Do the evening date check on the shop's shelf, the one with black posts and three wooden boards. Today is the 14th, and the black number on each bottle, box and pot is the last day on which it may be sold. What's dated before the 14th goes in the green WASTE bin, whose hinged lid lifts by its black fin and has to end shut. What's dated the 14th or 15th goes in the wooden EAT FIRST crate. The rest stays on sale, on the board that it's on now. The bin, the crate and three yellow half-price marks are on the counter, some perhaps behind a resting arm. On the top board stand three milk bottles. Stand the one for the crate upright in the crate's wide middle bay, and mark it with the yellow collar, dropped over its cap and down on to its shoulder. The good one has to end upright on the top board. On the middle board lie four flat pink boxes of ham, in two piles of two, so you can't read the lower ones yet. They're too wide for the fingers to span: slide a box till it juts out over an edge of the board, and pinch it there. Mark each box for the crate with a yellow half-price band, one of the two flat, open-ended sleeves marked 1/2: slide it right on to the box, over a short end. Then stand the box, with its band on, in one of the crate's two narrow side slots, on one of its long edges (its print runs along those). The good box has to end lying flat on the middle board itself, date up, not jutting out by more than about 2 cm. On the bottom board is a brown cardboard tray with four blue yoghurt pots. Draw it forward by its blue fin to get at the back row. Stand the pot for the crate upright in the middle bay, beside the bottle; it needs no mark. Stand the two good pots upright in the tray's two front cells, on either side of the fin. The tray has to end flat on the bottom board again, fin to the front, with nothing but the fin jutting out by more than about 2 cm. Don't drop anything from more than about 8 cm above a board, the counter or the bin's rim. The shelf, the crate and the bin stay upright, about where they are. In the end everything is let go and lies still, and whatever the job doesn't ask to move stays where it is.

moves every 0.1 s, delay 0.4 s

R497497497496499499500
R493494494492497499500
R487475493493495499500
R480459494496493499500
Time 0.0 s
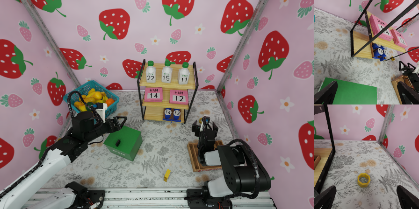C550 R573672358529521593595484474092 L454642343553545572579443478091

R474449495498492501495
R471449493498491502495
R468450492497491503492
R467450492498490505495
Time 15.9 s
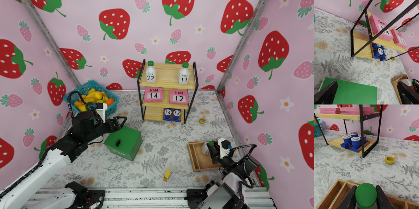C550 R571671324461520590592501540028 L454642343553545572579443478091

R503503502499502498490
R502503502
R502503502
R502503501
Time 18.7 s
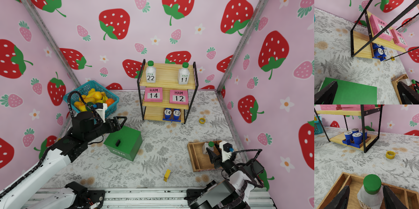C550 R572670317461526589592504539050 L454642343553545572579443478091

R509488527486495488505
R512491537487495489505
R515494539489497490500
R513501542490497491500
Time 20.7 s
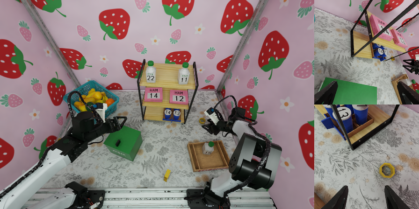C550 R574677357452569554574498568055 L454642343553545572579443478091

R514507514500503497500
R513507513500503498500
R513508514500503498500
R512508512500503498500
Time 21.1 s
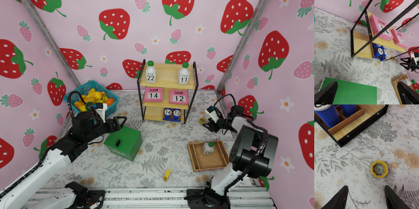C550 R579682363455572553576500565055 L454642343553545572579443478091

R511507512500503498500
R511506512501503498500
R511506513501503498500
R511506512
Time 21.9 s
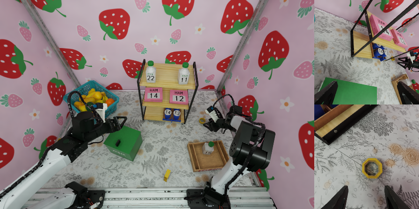C550 R581688366457574552578501562055 L454642343553545572579443478091

R507498508
R507498507
R506499506
R504501503
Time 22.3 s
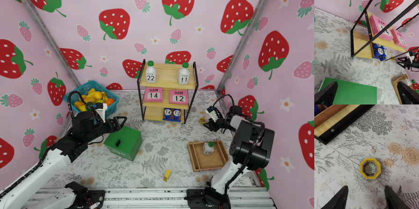C550 R581688366458574552578501562055 L454642343553545572579443478091

R502501501
hold
hold
hold
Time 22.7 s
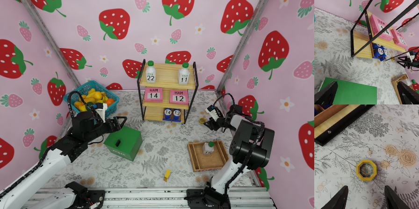C550 R582688368459574553579499562055 L454642343553545572579443478091

R496505506
R494509512
R494510512501500500500
R491510510
R492508508
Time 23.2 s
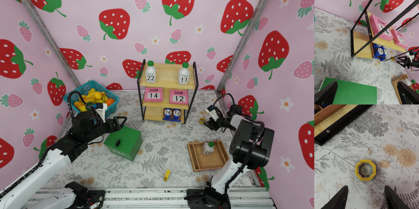C550 R583688368459574554579499562055 L454642343553545572579443478091

R492509506
R492510503
R492511502499499501500
R492511500
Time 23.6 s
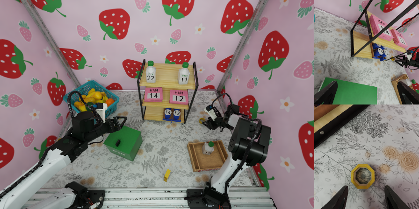C550 R582691371459574554579499561055 L454642343553545572579443478091

R492513500
R492512500
R493508500
R494506499
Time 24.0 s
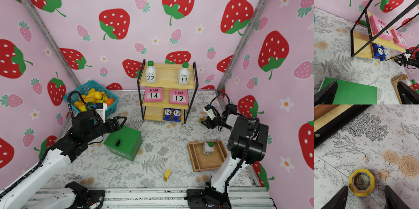C550 R580693374459573555579498561055 L454642343553545572579443478091

R494505497
R495505497
R494505496
R494505496
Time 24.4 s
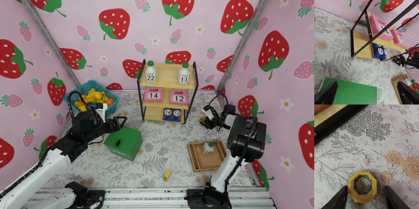C550 R580695374459573555579498562055 L454642343553545572579443478091

R495505496
R497504496
R499503497
R499501498
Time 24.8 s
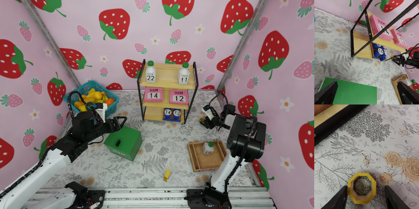C550 R579695375459573555579498562055 L454642343553545572579443478091

hold
hold
R500500500499500500460
R500500500499500500460
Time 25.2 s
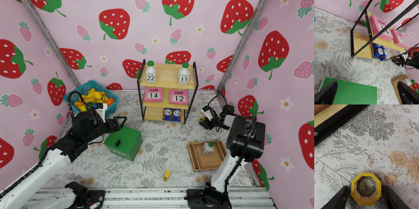C550 R578696374458573554578499562055 L454642343553545572579443478091

R500500500499500500461
R500500500499500500461
R500500500499500500461
hold
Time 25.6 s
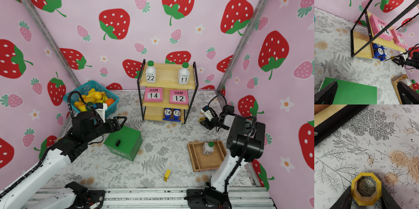C550 R578696374458573554579499562039 L454642343553545572579443478091

hold
hold
hold
hold
hold
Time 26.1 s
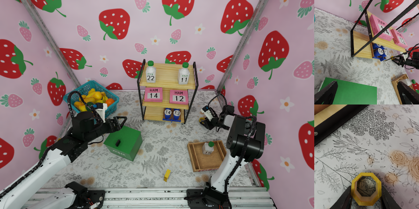C550 R578696374458574553579499562039 L454642343553545572579443478091

hold
R499490495498500501490
R497479489495500501490
R496465478492499500490
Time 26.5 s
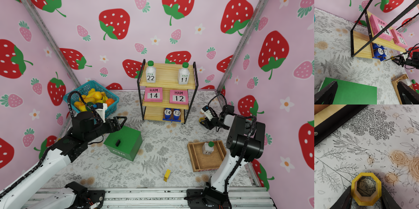C550 R578696374458574553579500562039 L454642343553545572579443478091

R496451469491498498490
R495442457492497494490
R495443448493497492490
R494451438491500492490
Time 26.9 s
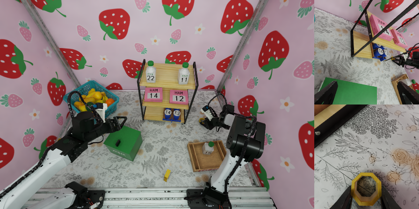C550 R578695371457577548579506561039 L454642343553545572579443478091

R492460432489503492490
R491465430489505492490
R491464432490506492490
R493469441493505493490
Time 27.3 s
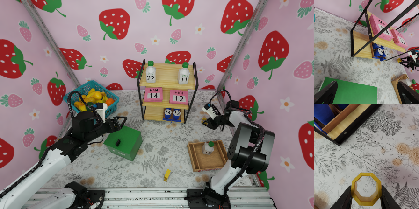C550 R576677359462582542578504562039 L454642343553545572579443478091

R493479452494503494490
R494490460494502496490
R495495468494501497490
R496496476496501498490
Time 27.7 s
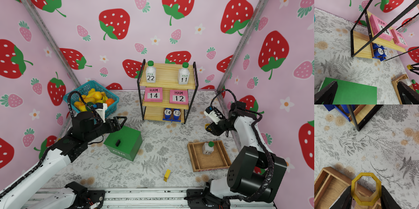C550 R574664341472588538581501558039 L454642343553545572579443478091

R497498480
R497501483499500498490
R497504484
R497504486
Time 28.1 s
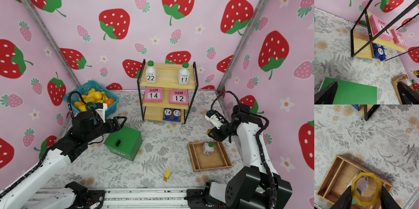C550 R573661332476591533582501557039 L454642343553545572579443478091

R498503488
R498503489501499498490
R499502491
R499501492
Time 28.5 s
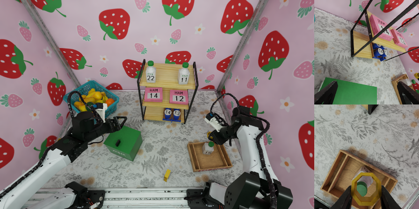C550 R572663328477592530582502557039 L454642343553545572579443478091

R499500494
R499499496
R499499496
R499499496
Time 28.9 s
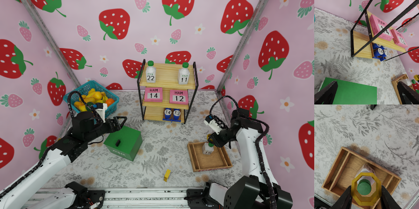C550 R572664325477593530582502557039 L454642343553545572579443478091

R499499496
R500498498
R500499499
hold
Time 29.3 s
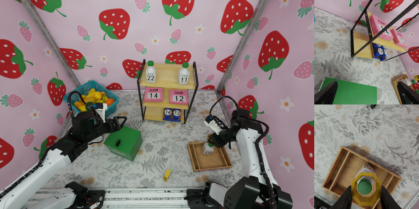C550 R572664325478593530582502557039 L454642343553545572579443478091

hold
hold
hold
hold
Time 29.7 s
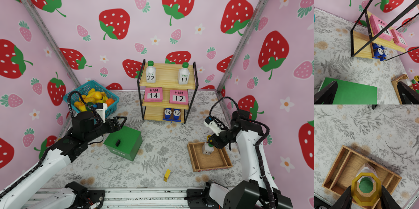C550 R571663324478593530582501558039 L454642343553545572579443478091

R501502501500500499490
R503504499499500498490
R504506499499500497490
R504507498499500497490
R504508498499500497490
R504506499
R504506500
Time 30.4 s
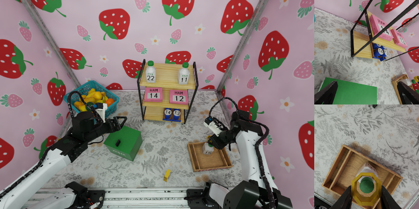C550 R571664324478593530582501558039 L454642343553545572579443478091

R503507500499500498490
R503506500
R503506500
R503507500
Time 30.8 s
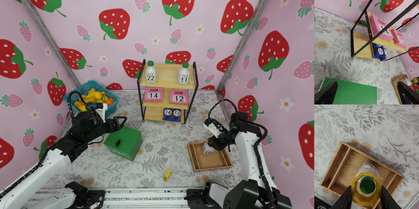C550 R572667323479594529581500558039 L454642343553545572579443478091

R502506500
R502504501
R502502501
R502501501
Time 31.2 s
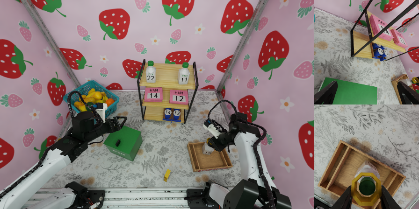C550 R572668322480594528581500558039 L454642343553545572579443478091

R502501501
R502501501
R502501501
hold
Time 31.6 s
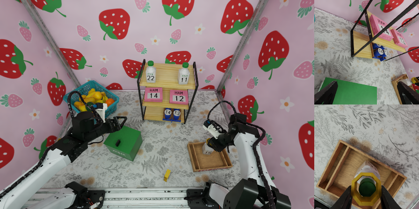C550 R572669322480594528581500558039 L454642343553545572579443478091

R502501498499499500490
R502501496
R503501495500498500490
R503501494
R501501495502499503490
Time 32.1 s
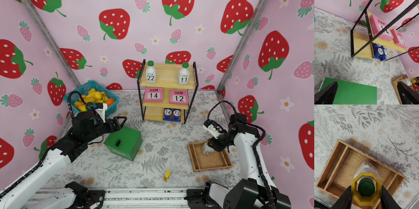C550 R572669322481594528581499558039 L454642343553545572579443478091

R500500497505499504490
R498500498507499506490
R497499500509498506490
R496499501509497507490
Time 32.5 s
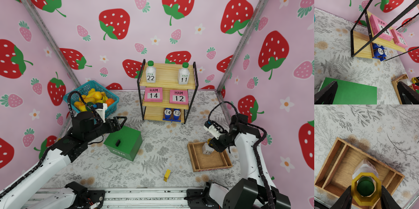C550 R574669322481594528581498559039 L454642343553545572579443478091

R496500502510497508490
R496501502511498508490
R496502501511498508490
R497504501511499507490
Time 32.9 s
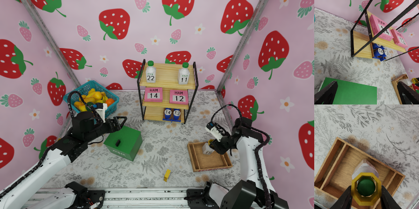C550 R574670321477591534581498559039 L454642343553545572579443478091

R498505500509499507490
R498503501507499506490
R497501503507499505490
R496502503506499505490
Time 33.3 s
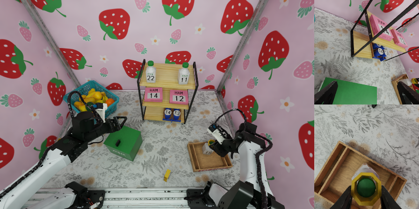C550 R574671321471586543581498559039 L454642343553545572579443478091

R495504502505499505490
R496502502504499504490
R496500502503499503490
R497499501502500503490
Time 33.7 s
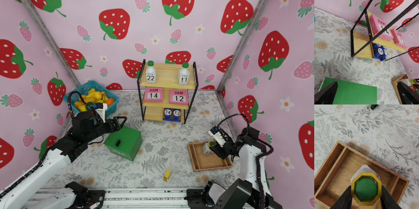C550 R575674320468583546581498558039 L454642343553545572579443478091

R497499501502500503490
R497499501502500503490
R497498501502500503490
R498498501
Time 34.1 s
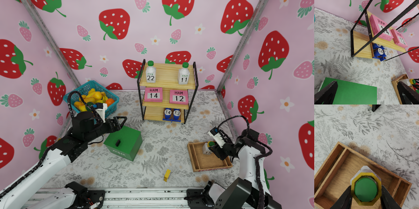C550 R574675320467581548581498559039 L454642343553545572579443478091

R498498501
R498499501
hold
hold
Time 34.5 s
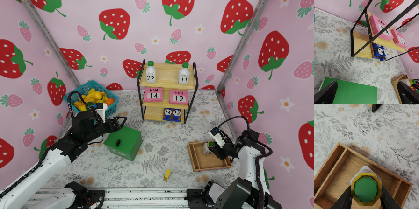C550 R574675321466581549581499559039 L454642343553545572579443478091

hold
R499500500500500500521
R500500500500500500521
R500500500500500500519
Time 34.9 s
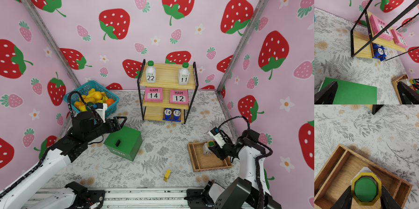C550 R574674321465580549581499559039 L454642343553545572579443478091

hold
hold
hold
hold
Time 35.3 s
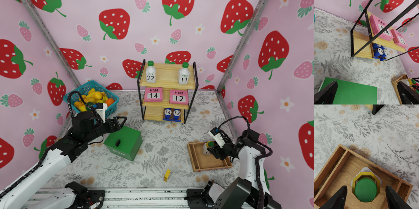C550 R574674321465580549581499559059 L454642343553545572579443478091

hold
R498489490497499502500
R496479481495497504500
R497463478496495503500
R497451479498493501500
R489456484499487498500
R480465486498482496500
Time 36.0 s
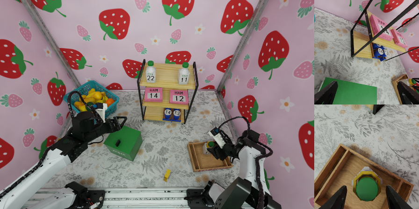C550 R574673319464580548581502559059 L454642343553545572579443478091

R471480489497478496500
R468488490497476495500
R468495490497475494500
R470497489497476492500
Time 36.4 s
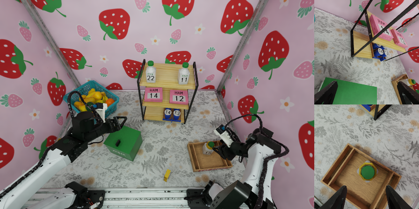C550 R575659317463580547576497565059 L454642343553545572579443478091

R471499489498475491500
R472500488498476491500
R473501487499476491495
R474502485499476491495
